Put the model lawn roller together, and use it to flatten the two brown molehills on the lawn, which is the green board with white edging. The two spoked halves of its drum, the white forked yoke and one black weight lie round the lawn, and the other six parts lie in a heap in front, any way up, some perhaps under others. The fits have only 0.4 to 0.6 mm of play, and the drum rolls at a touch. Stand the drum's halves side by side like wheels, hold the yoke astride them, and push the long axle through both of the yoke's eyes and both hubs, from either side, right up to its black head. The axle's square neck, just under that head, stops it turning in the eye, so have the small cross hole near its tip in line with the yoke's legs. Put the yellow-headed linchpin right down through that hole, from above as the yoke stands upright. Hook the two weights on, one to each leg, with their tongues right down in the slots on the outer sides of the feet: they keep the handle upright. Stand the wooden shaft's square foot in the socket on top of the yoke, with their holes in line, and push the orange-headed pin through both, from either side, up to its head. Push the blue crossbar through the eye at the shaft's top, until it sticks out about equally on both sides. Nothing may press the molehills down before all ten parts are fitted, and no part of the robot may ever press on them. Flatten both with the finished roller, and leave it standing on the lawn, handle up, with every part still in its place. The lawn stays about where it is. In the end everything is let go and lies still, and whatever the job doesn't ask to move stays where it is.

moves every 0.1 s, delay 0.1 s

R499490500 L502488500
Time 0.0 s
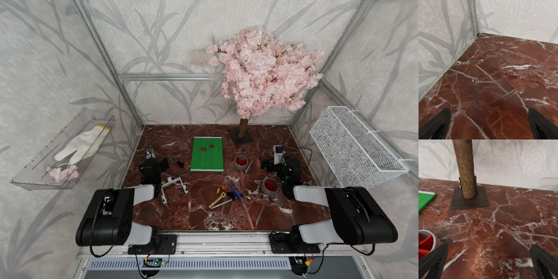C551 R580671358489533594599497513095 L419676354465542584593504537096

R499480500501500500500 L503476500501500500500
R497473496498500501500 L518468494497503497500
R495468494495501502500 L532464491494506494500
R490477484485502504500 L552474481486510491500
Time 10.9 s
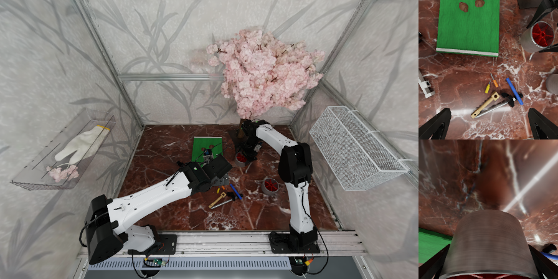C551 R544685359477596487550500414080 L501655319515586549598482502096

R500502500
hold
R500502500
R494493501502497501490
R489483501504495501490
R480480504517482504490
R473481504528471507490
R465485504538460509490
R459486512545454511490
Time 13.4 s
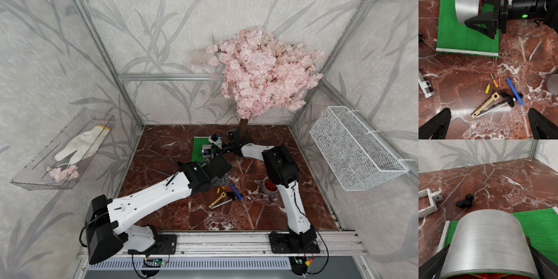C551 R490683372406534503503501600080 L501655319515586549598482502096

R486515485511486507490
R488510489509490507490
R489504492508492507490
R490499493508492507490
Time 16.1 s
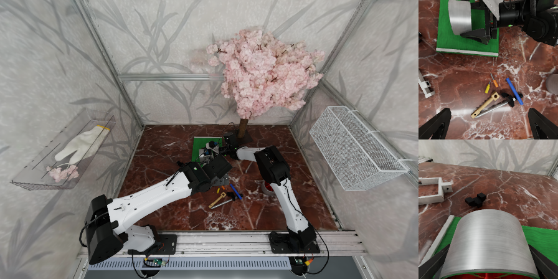C551 R486688368404528494492492599080 L501655319515586549598482502096

R499500502
R499501500500500499487
R500504499499501499487
R500505499498501498492
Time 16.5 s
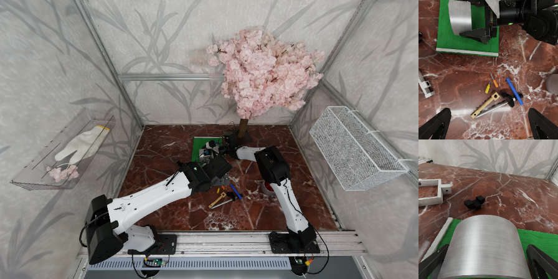C551 R486686369404527494491490599080 L501655319515586549598482502096

R501506499
R501506499
R501505499
R501505499498501499505
R500505499498501499505
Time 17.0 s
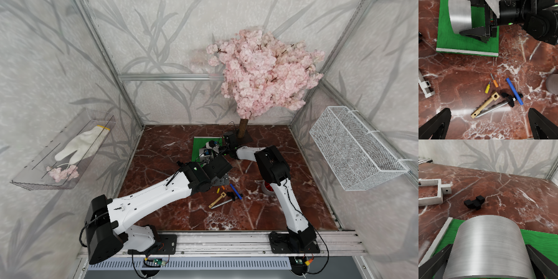C551 R486686369404527495492490599083 L501655319515586549598482502096

R500504499
R500504499
R500503498
R500503498
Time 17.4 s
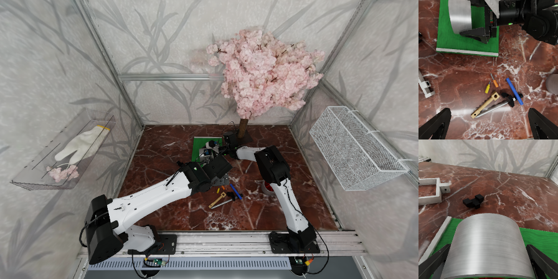C551 R486687369404528495492490599084 L501655319515586549598482502096

R500503498499500500512
R500502499500500500512
R500501499500499500507
hold
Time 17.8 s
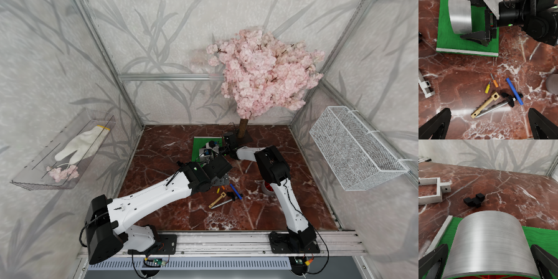C551 R486688369404528495493492599095 L501655319515586549598482502096

hold
hold
R499498500
R499498500
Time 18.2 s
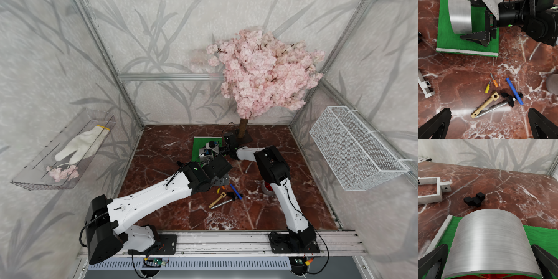C551 R486688369404528495493492599095 L501655319515586549598482502096

R503492502
R508486503502500501500
R514478504
R520469504
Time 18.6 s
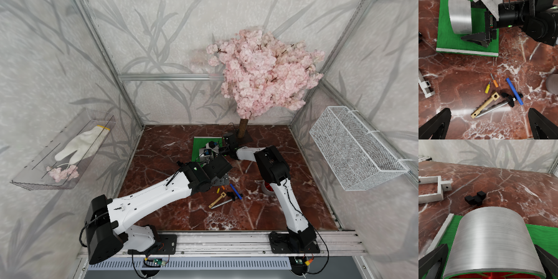C551 R487689368405530494492494599095 L501655319515586549598482502096

R525461504503500502500
R529453504503500502500
R531451502504500503500
R532455498503499502500
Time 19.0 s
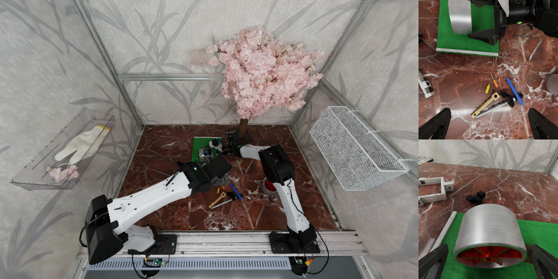C551 R494681370405529496493493599095 L501655319515586549598482502096

R544466484494508491500
R555475474484517481500
R567481464477527470500
R573485464474532464500
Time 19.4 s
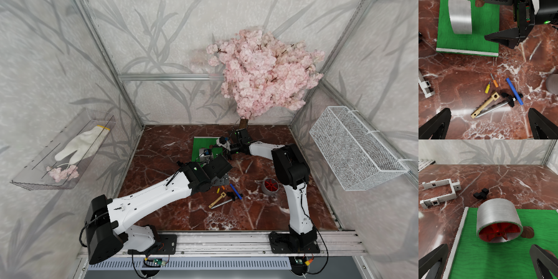C551 R507676362409542501504505600095 L501655319515586549598482502096

R579495462472535461500
R584505458469536460500
R589512453468535460500
R591513449467535460500
